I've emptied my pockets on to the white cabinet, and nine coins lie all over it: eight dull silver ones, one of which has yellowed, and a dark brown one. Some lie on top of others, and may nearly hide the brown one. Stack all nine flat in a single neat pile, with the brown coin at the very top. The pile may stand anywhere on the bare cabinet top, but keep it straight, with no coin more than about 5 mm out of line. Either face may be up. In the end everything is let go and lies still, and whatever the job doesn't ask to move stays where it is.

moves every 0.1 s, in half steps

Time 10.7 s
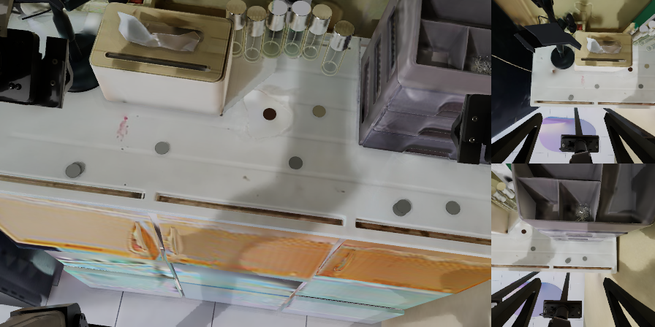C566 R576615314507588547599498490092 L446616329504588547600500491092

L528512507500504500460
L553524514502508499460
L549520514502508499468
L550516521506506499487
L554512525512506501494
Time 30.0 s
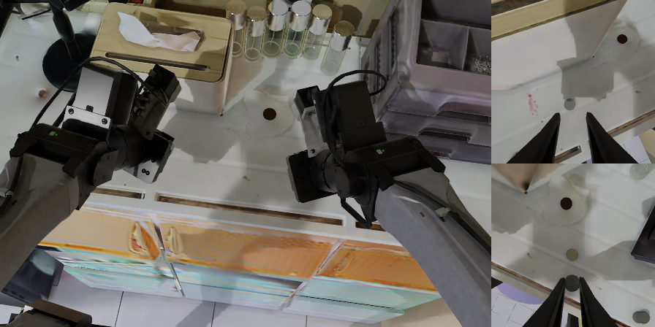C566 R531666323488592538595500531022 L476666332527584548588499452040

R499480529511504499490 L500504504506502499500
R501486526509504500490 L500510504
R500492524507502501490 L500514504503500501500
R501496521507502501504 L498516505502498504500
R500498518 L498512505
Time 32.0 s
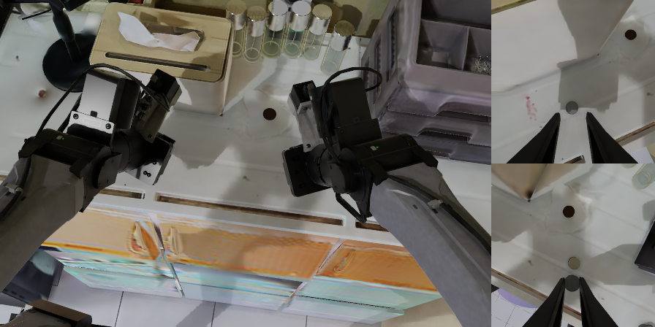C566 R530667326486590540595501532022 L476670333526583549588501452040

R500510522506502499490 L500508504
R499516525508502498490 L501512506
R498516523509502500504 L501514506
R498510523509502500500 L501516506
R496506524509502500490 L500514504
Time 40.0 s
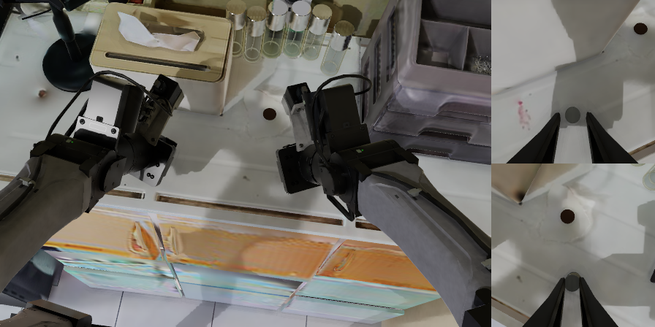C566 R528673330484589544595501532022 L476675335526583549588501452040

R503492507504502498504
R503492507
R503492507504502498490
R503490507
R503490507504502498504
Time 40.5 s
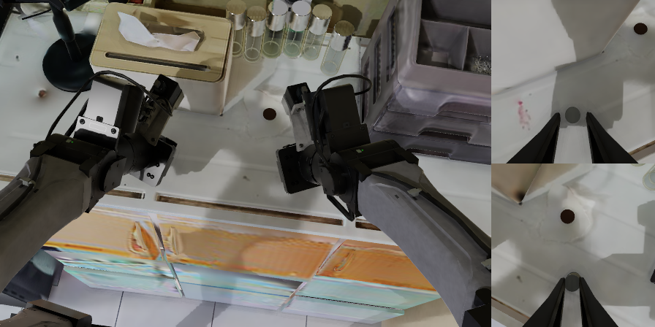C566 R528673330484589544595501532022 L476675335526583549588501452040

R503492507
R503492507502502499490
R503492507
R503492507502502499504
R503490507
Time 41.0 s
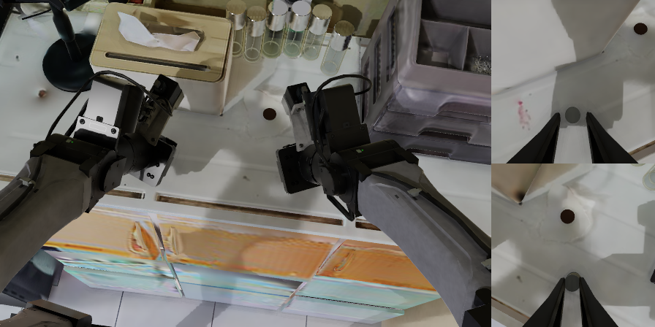C566 R528673330484589544595501532022 L476675335526583549588501452040

R503490507502502499490
R501492506
R501492506502502499504
R503492505
R503492505502502499490
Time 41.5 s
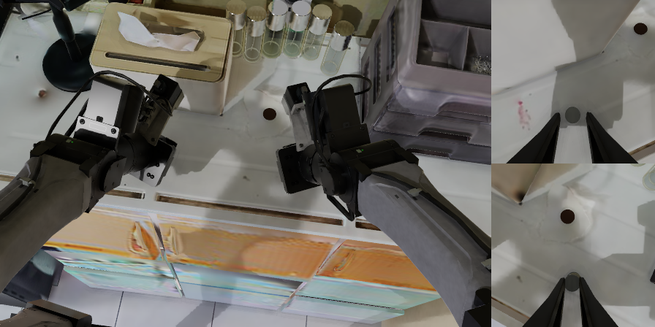C566 R528673330484589544595501532022 L476675335526583549588501452040

R503492505
R501492506502502499504
R503492505
R503492505502502499490
R503492505
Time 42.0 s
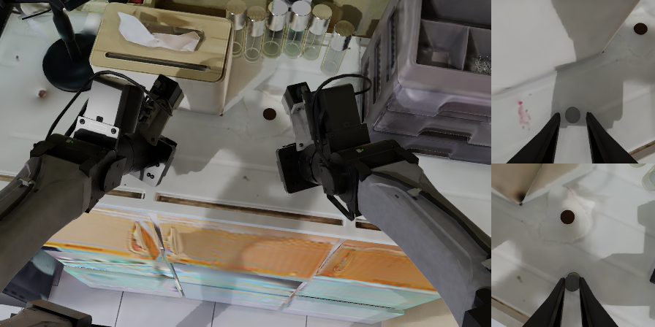C566 R528673331484588544595501532022 L476675335526583549588501452040

R503492505502502499504
R503492505
R503494505502502499490
R503492505
R503494505502502499504
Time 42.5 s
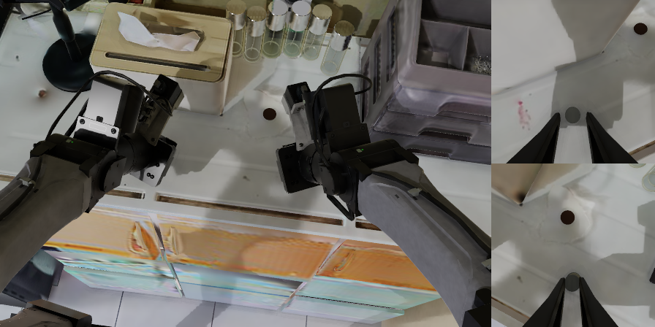C566 R528673331484588544595501532022 L476675335526583549588501452040

R503494505
R503494505502502499490
R503492505 L500504500
R503492505502502499504 L500510500
R501494506 L500512500
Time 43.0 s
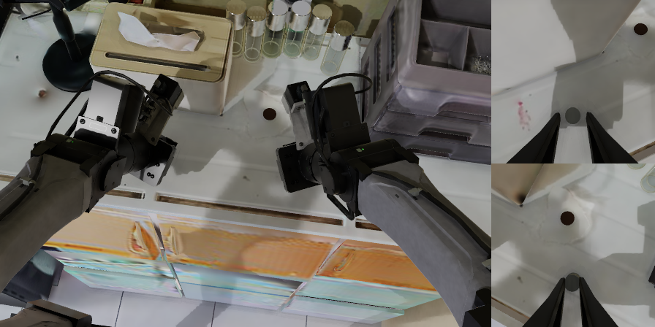C566 R528673331484588544595501532022 L476675335526583550588501452040

R503494505502502499490 L500514500
R502496504502502499518 L500512496500500500476
R502496504502502499519 L499512494498500501476
R502496504502502499513 L498512492498500501487
R502496504 L498514492
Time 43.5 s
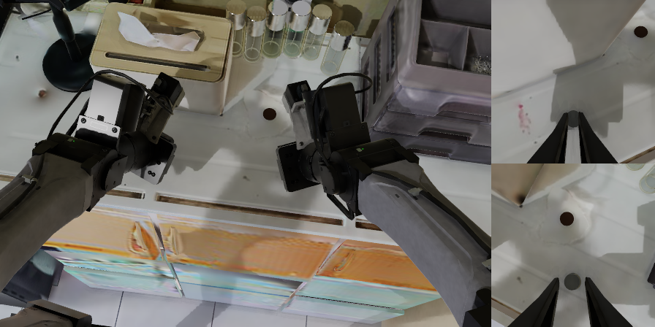C566 R528673331485588544595501532039 L477675336526582550588502452017

R502496504 L498514492
R500496504 L497514490
R501482502 L501484488
R500468500 L505454487496502502500
R500464496 L505442487
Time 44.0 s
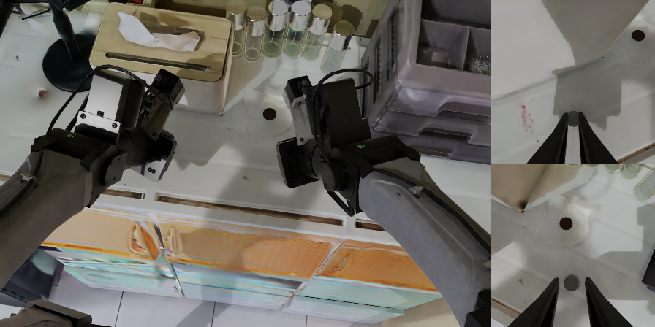C566 R528671333485587546595500531039 L477671337526582551588502452017

R512454479496506500500 L533434480496508502500
R520446464493510499500 L559444465490514503500
R542444449493518499500 L577466457487518504500
R561452438493526499500 L574482456485514505500
R570470433490528498500 L561502460483508506500
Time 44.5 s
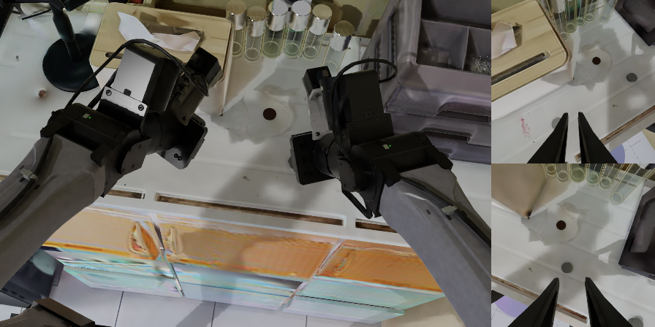C566 R533660329488587548597500524039 L491658335533580550581503441017

R577488430487530500500 L558512463484506508500
R580506426484530499500 L562510468486506507500
R579518425481530498500 L562506473489506505500
R580524422481528498500 L566504475491506504500
R580524426482528500500 L566504475492506506500
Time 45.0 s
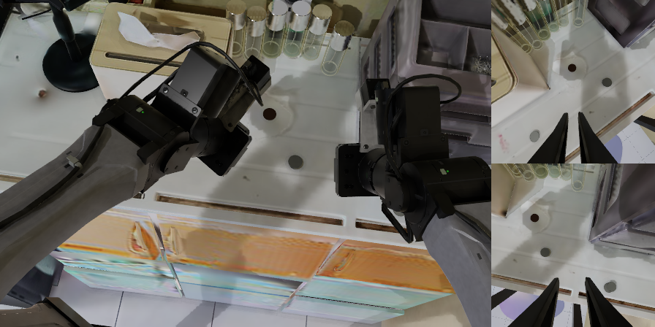C566 R549656321498588548600500504039 L506657332536582544575502434017

R577526430482526500500 L562506477492506506500
R575530435483526501500 L564508476492506506500
R573534439483524501500 L562512477490506507500
R568536443483520501500 L561514475490508507500
R538530453486510502500 L536516478490504507500
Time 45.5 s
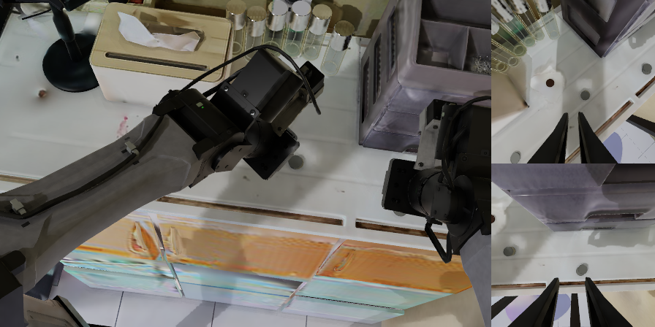C566 R567657315509589544598499482039 L522656330540583540569502427017

R520538468488502503500 L525526479492500506500
R511544477489500505500 L520532482492500506500
R516548481491500504500 L527536483493500508500
R512544492494500505500 L529530486494500505500
R505540496495498504500 L524518491
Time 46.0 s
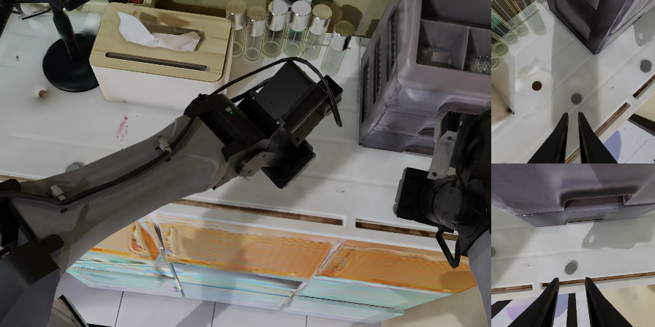C566 R572662312511591540597498478039 L527661328538585536567502425016

R498536496495496504500 L514516493
R494534496496496506500 L508516494
R492534497496496506500 L505522496
R492536497496496506500 L503528492497498504500
R491536495496494506500 L499536489495498504500
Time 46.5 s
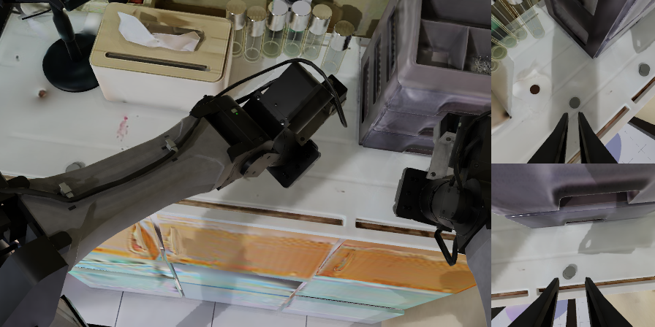C566 R572664313511591540597498477039 L528662329539585537567502426016

R491532495495494504500 L496540487495498507500
R490528494495496504500 L496534487495498504500
R489524492495496504500 L495532485495498504500
R490524489495496504500 L495530485495498504500
R490524489495496504500 L492530484494498505500
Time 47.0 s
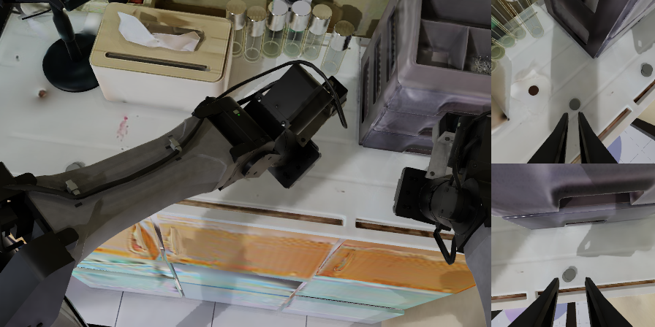C566 R573665314511591541597498478039 L529663329539584537567502426016

R490524489494496505500 L492528484495498507500
R490524489494496505500 L492530484495498507500
R490524489494496505500 L492530484495498507500
R490522489495496504500 L492528484495498507500
R490522489495496504500 L492528484494498505500
R490522489495496504500 L494528483494498505500
R489522487495496504500 L494528483494498505500
R489522487495496504500 L494528483494498505500
R489522487495496504500 L494528483494498505500
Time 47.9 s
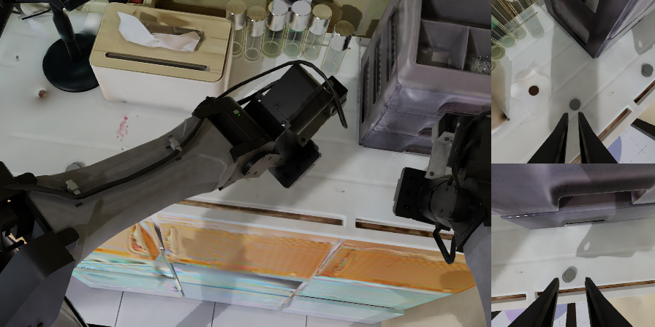C566 R573665314511591540597498478039 L529663329539584537567502426016

R489532492495496504500 L494528483494498505500
R489540492495496504500 L493526486495498504500
R491540495495496504500 L494518492
R492534502498496505500 L496508497
R493528503
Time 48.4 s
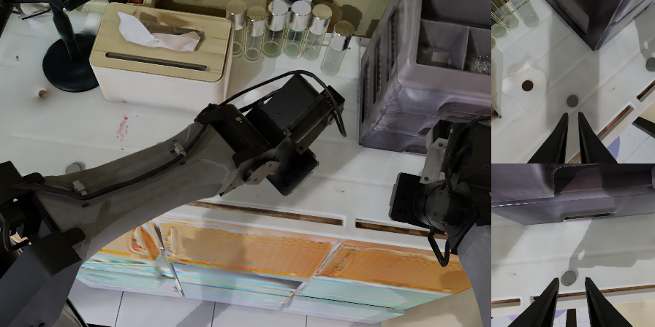C566 R572670314511591539598498478039 L528666327537586535567501426016

R492528502
R494530501
R493530499
R493524499
R494518496
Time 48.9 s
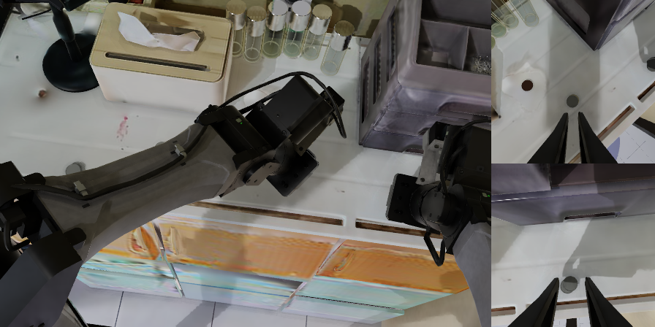C566 R572673315510591540598498478039 L528666327537586535567501426016

R494514496
R492516493
R492516493
R492516493495498504500
R491516491495498504500
R491516491495498504500
R492514493
R492514493
R491514491
R492514493
R492514493
R491516491
R490516489
R490516489
R490516489
R491516491
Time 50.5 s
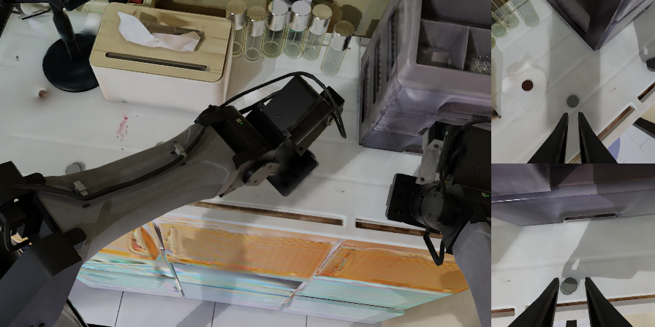C566 R572673315510591540598498478039 L528666327537586535568501426016

R491514491
R492512493
R493508495
R493508495
R493508495
R493508495
R493508495
R494508496
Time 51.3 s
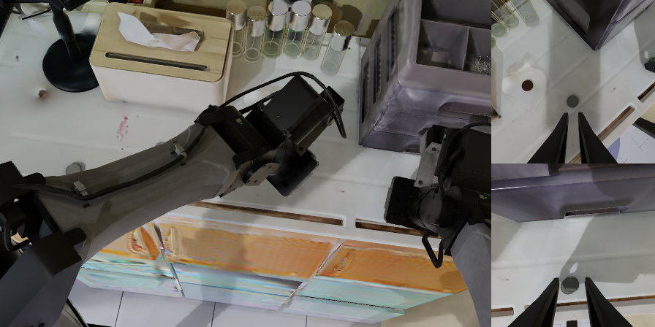C566 R572674314509592539598499479039 L528666327537586535568501426016

R495504498
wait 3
R500506500
R501510502
R501512502
R499512503
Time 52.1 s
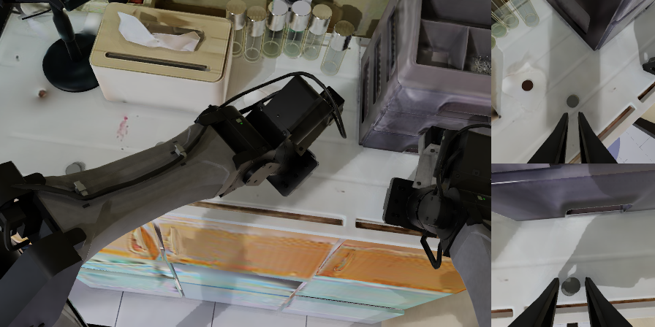C566 R571675314508592539598500479039 L528666327537586535568501426016

R498510501500498500475
R499510498497500499475
R500510496496500500487
R502510495496500500493
R504510494496500500493
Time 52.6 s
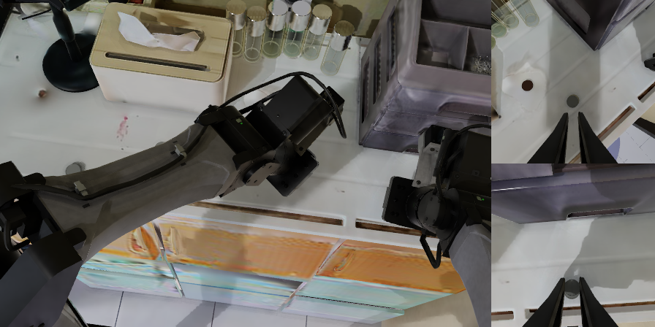C566 R571675315508591540598501479022 L528666327537586535568501426016

R502510495496500500493
R497480490496498500490 L479490501500496500524
R494450487496496500490 L458480505500494500524
R493438486496494500490 L452476505500492500513
R474424492499486498490 L431470509502488499500
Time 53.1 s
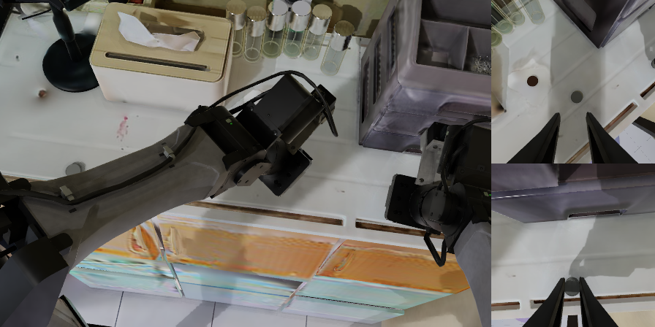C566 R571671314508592539598500480022 L524665327536586537569501428040

R452426492499478498490 L415476507502486499500
R438436490495474498490 L406488503500486500500
R428446497495472498490 L405488501500486500500
R427454504496472495490 L410488501500490500500
R429460509497476495490 L413488499499492498500
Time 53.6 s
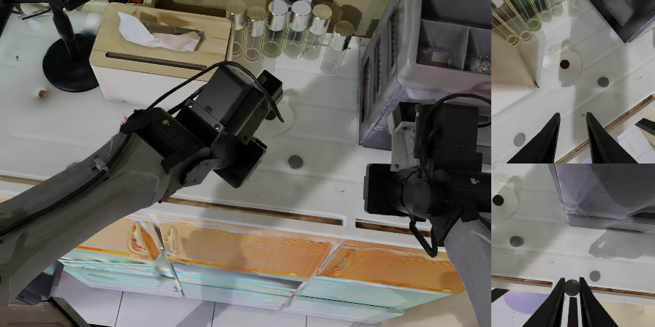C566 R557662316499592540600500501022 L507662330532584544578502438040

R431468518497478495490 L413488499499494498500
R433474523497480493490 L415490494498496496500
R436476528498480492490 L421492491498496496500
R436480533498480492490 L421496491497496495500
R437482539501480493490 L423500492497498495500
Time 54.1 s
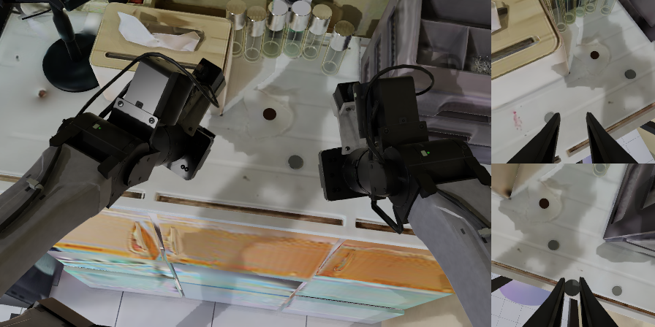C566 R540659321492592538598499521022 L489660332529582549585502447040

R440486542501482493490 L428504492497498495500
R462484532501490493490 L455502488
R474490534504494494490 L471512490496506497500
R481496535505496496490 L479518492496506497500
R480502536505496496490 L475524494
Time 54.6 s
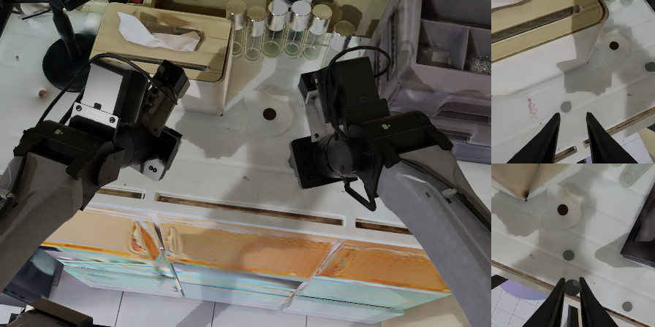C566 R532661325491593534596499529022 L479664332527583549587501451040

R478500537505496497490 L477518502501502497500
R481490535508496498490 L490508507505504496500
R489490532509498500490 L500504509505504496500
R492492526507498501490 L503504510505504496500
R495498522 L504508509504502498500
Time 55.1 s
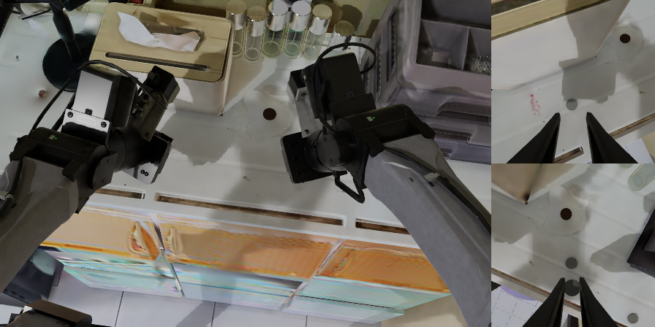C566 R530664328490593534595499530022 L476667332526583549588501452040

R498504519503500501490 L502514508
R498508514 L502518508500500500500
R498508510 L500516509
R497506508 L500510509
R500506504 L499504507
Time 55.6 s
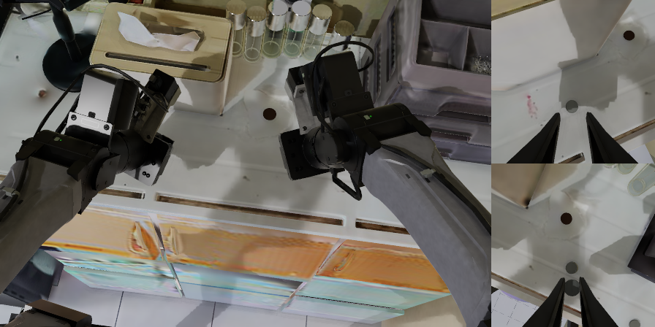C566 R529664330489593536595499530022 L476669333526583549588501452040

R499508503 L499502507
R500508500 L500502504
R500508500 L500504504
R500508500 L499504503
R500508500 L499504503
R500508500 L499504503
R500508500 L500504504
R500508500 L500502504
R500508500 L499502503
R500506500
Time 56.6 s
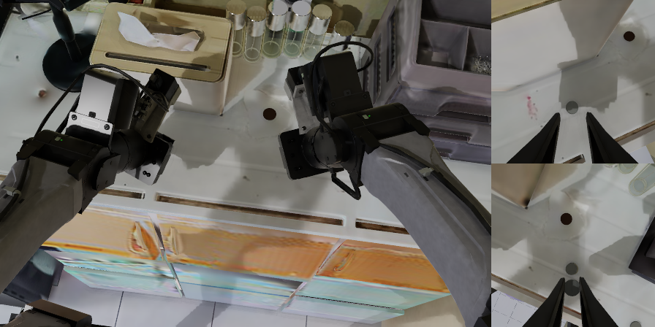C566 R529665330489593536595499531022 L476669333526583550588501452040

hold
hold
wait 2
R498510505501500502490 L500508504
R495518509503500501504 L500514504
R494524512504500503490 L500518504
